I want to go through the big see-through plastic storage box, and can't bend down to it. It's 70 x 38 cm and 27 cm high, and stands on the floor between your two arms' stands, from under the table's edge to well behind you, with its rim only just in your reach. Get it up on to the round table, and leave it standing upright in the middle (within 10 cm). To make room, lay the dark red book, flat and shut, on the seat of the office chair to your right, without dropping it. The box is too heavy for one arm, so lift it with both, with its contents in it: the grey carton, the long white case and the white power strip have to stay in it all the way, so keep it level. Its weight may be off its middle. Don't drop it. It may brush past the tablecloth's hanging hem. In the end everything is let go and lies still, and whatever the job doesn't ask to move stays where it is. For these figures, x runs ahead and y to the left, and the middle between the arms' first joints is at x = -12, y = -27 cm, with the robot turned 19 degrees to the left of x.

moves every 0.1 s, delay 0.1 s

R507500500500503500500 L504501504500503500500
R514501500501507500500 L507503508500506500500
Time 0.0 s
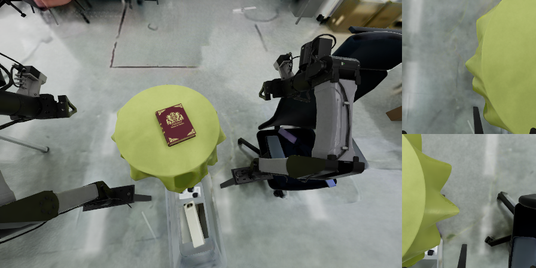C565 R585611350493587548599500516092 L390614319491588547599501517092

R534502498502516500500 L518507519501515499500
R551502496503524500500 L528512530502523498500
R570499489505533499500 L543517542503533497500
R579495482508539498500 L553519548505539496500
R582494471509542497500 L562518548507543496500
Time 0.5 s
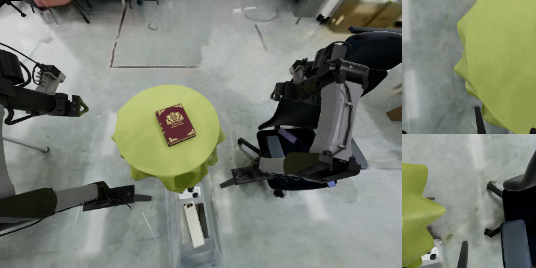C565 R606615346508588546599500483092 L401619327505589546599499490092

R580494464509543496500 L567517545508544495500
R575495455509543495500 L572517539510545494500
R572495449509543494500 L575517534510545493500
R565495441508544493500 L579518526511545492500
R560494435508544492500 L581517522511545492500
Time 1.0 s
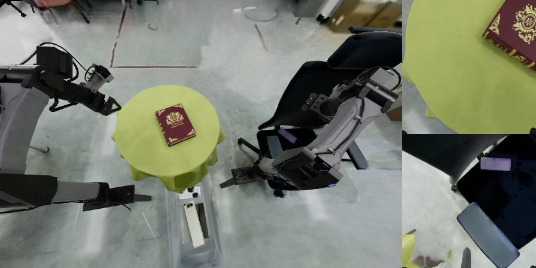C565 R637617325537586536571500430092 L426628340534585540580497440092

R548493437507539492500 L576516514511542491500
R539493441506535492500 L569514509510538491500
R526492458505525492500 L551510505508529492500
R517492471504518493500 L538505503507521493500
R509491486504510493500 L523502502505513494500
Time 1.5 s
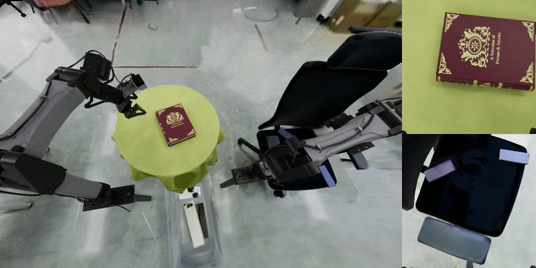C565 R650618304552583520536500407092 L447634343553580529550498413092

R505490494503506494500 L515501501503508495500
R503490498503503494500 L511500500501506496500
R503490498502503495500 L509500500500505496500
R503491498502502495500 L509501499500505496500
R503491498502502495500 L509501499499504496500
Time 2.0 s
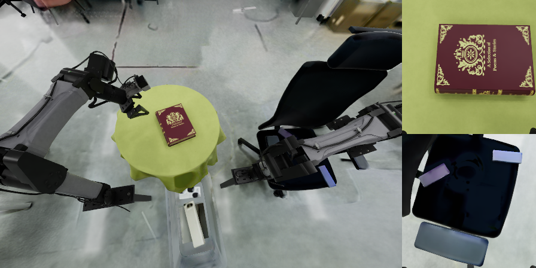C565 R651618302554582518532500405092 L450634344556578528544501410092

R502492499502502496500 L507501500500503497500
R502494499501502497500 L505501500500502498500
R501498500 L503500500
hold
hold
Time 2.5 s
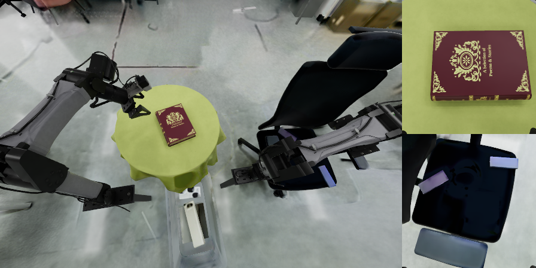C565 R652616301558580518530500404092 L452634344559576527541500409092

hold
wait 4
R501503507502498501500 L499507500
R502505514504496501500 L499513500
R502513534510491503500 L500526500
R502519552516487504500 L501532502
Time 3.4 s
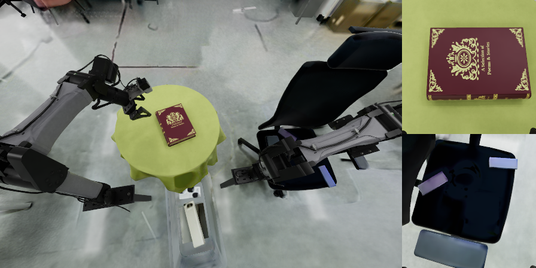C565 R652617302558579519529501404092 L452638343559577525541498409092

R494526577523480508500 L502536503503499499500
R489530594529476511500 L502534506505499498500
R476532604532473516500 L502532508506499498500
R465531606534471519500 L503530510506499497500
R447527600534469522500 L504531511506498497500
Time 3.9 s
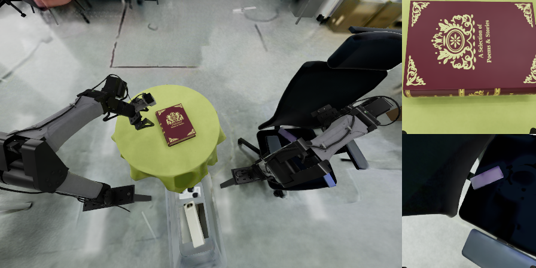C565 R646633333535576555552533421092 L452658341559578523541496409092

R435523593534468524500 L504535511505498497500
R420519580531466527500 L504537510504498497500
R411517569529465530500 L504536511505498497500
R401513550525463532500 L505535511505498497500
R395511535522461534500 L505534511505498497500
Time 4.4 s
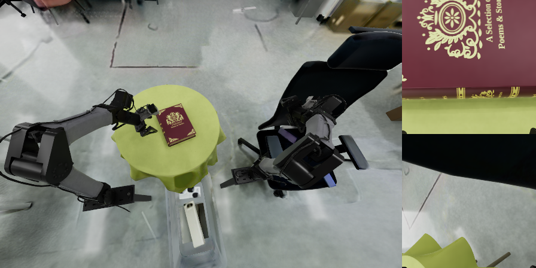C565 R616648361484558580558571460092 L453676341559577524541497409092

R391510515518459535500 L509529513505498497500
R390511500515458536500 L512524515505498497500
R406526490509460535500 L518512518504498497500
R422540487505463533500 L522503520504498498500
R447554486502471528500 L528496522503501499500
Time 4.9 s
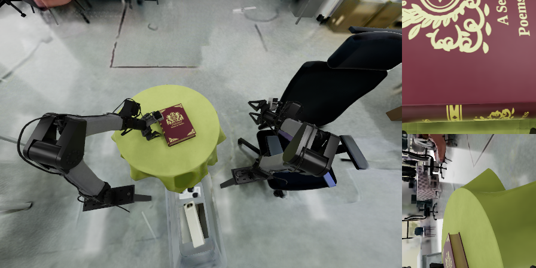C565 R578663363430532564532594488092 L458688342561575524540496408092

R460561483502477524500 L533491527504503499500
R463546480504479518500 L543489532504506498500
R460531478507479513500 L549489529503508498500
R453508477509477509500 L552489525503510498500
R450499476508477508500 L554488521502510498500
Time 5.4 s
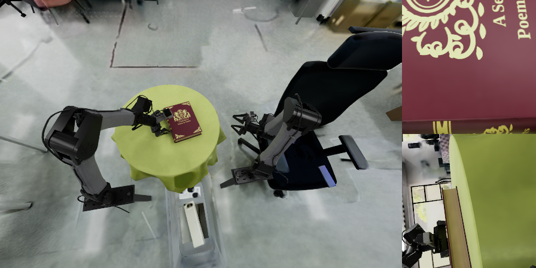C565 R564685357414520546516598487092 L469689349562576521533499406092

R458495477505480507500 L554489516501511497500
R467496479501484506500 L556489513500512497500
R482498484499490505500 L557489510500513497500
R490499487498493505500 L558489507499513497500
R494499489498495505500 L559489503499514497500
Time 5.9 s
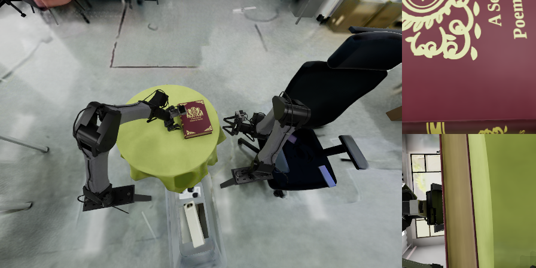C565 R552685353407516532516599496092 L486689356563576514522500402092

R495499489498495505500 L559489500499514497500
R495499489498495505500 L559489497499515496500
R495499489497495505500 L559490494499515496500
R495500490497495505500 L557490492499515497500
R496502492497496504500 L555490489498515497500
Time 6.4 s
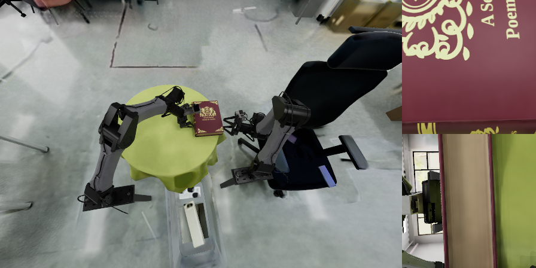C565 R551684352405514529513599497092 L507690360565576505507501400092

R498502494498498502500 L545490487498513497500
R499501497 L535490485497511497500
L517487486497508497500
L506484488498506497500
L491470489498506495500
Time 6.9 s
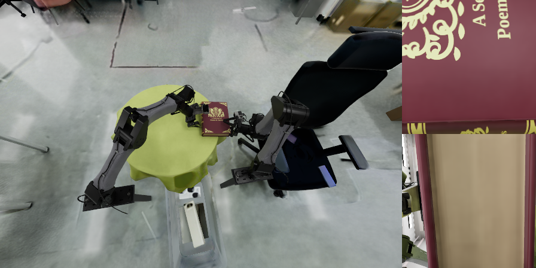C565 R550684351404512527511599496092 L515690360564577500500500400092

L477456491498506493500
L467431495498505488500
L460406506500502484500
L460396514502500482500
L464399511501500483500
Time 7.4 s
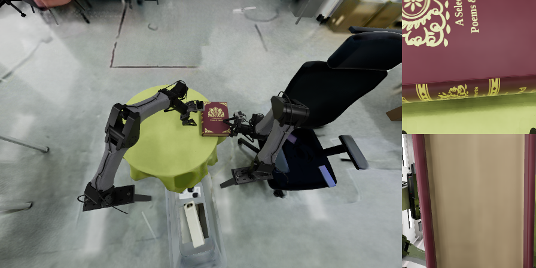C565 R550684350404512527511599495092 L506674361573568496496499400092

L475423501500502487500
L485442495499503491500
L492457492499503494500
L495463492500502496500
L497465495501501497500
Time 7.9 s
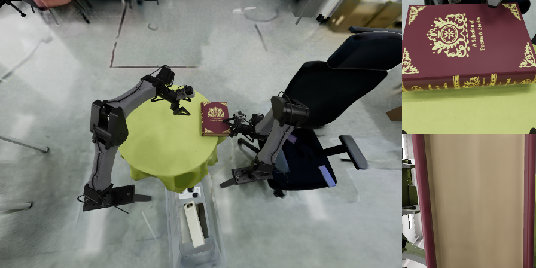C565 R550684350404512527511599495092 L500662363580560494494497400092

L497467496502500497500
L497467497502500497500
L497468497502500497500
L497470498502500498500
L497476499503500498500
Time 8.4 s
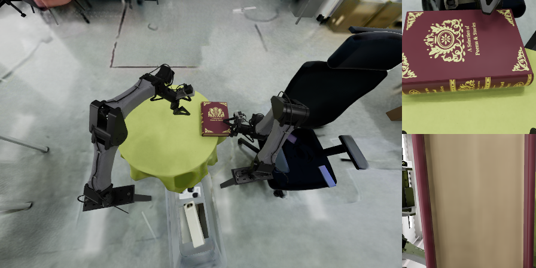C565 R550684350404512527511599495092 L500657362580559493494497400092

L497487501
L497500501
L497508502
L498509501
L500509501
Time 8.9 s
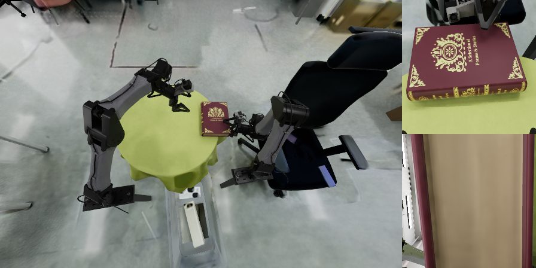C565 R550685350405512527511599495092 L499651362582558495494500400092

L500509500
L500508500
L500508500
L500508500
L500508500
L500508500
R503500508 L502507494498499503500
R505500515500501500500 L503505488497499504500
R508500522 L504500471495497509500
R510500527500502500500 L505490456495495512500
R508501519 L503479437495494516500
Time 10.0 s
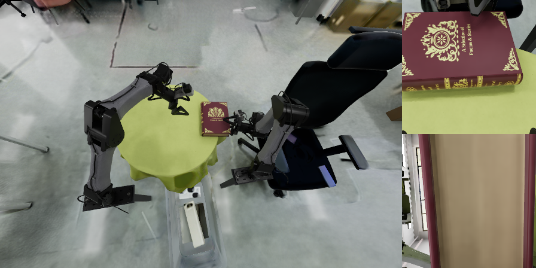C565 R551684355405512527512599497092 L498658355577564491495491400092

R506503510498502501500 L500468429497493517500
R505505504496502501460 L490470428499491518500
R505505503497502501460 L481480430498489520500
R505504504497502501460 L471493432498487522500
R504501503498501501460 L466500435499487522500
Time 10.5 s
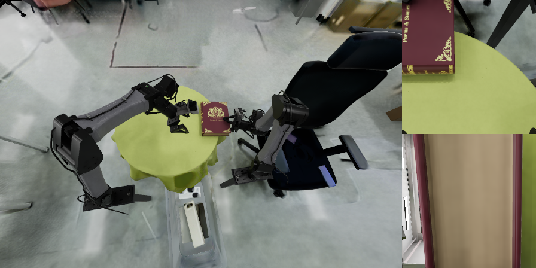C565 R551685357405514528513599496049 L496650325562578491501488401092

R503498503499500502460 L459504437500486522500
R503501503498501501460 L455505441502486521500
R504497503497502500460 L453506444505487520500
R504492502497502499460 L451508444506487519500
R506479502497502499490 L457507442507489516500
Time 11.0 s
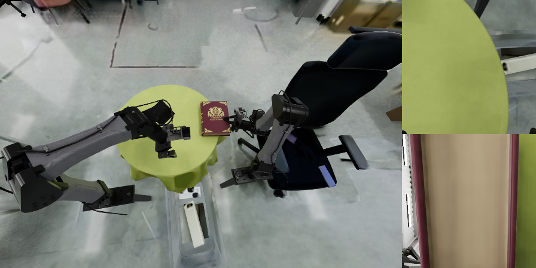C565 R552684357404511527511599498046 L483653300543590495512489401092

R508467502498502499490 L462506440507490514500
R512460499498504498490 L473500437507492510500
R515457496500505497490 L479497436507493506500
R520455485501507494490 L487495436507493502500
R523454473502508492490 L490495438506493500500
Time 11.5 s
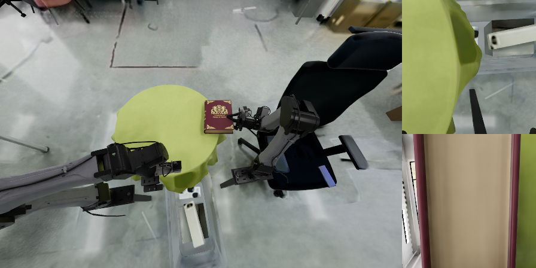C565 R558676357410523536519597486045 L473655267532595499509496400092

R520457457502507491490 L500496440506493497500
R513460445501505493490 L508498443506493495500
R510465439501506495490 L516500445505493493500
R512467439501509497490 L525501446505492491500
R530470457503519501490 L530501444504492489500
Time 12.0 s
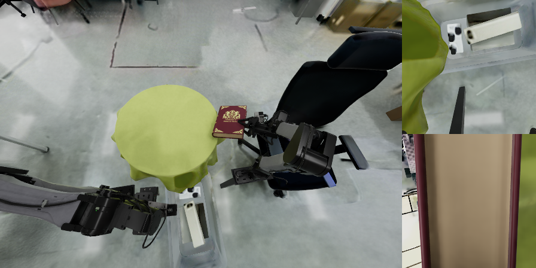C565 R572670340429548551536588468045 L471657237530595500499500400092

R546473477506527503490 L533497439502493486500
R558475490510532504490 L531489439499494482500
R562474494514534503490 L528487441497494481500
R564471491517534502490 L524487457497494483500
R565469488518534500490 L522486469497493485500
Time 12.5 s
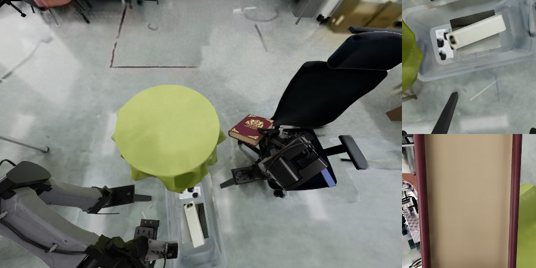C565 R602670330468556576515583446045 L474661214535594501494503400092

R566465485519528499490 L521485483498493487500
R570460486519523497490 L520484491498493488500
R576457489521514496490 L518484494499494489500
R582453492522509492490 L517484495499495490500
R584459490523505490490 L517485495499496490500
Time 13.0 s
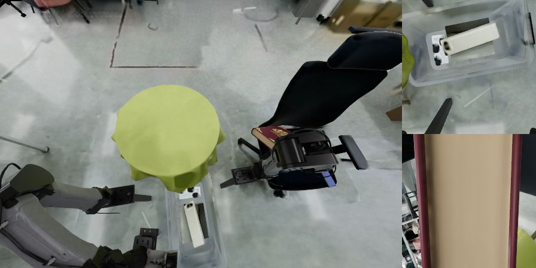C565 R632670317498556583490582444045 L475661211538592501498502400092

R580464487524505490490 L516485495499496490500
R574473482525505491490 L514487496499497492500
R570478478525506491490 L509492498500498495500
R565485474526508491490 L505496499500499497500
R562489471526509490490 L502499500
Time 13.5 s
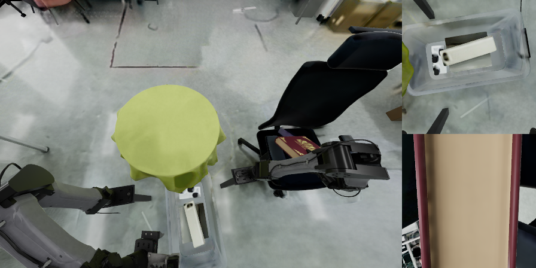C565 R663677301508553585488585449045 L479658210546589501501501400092

R555497470526510490490
R551503469525510490490
R541513479524509490490
R534520487523509491490
R524528502521507490490
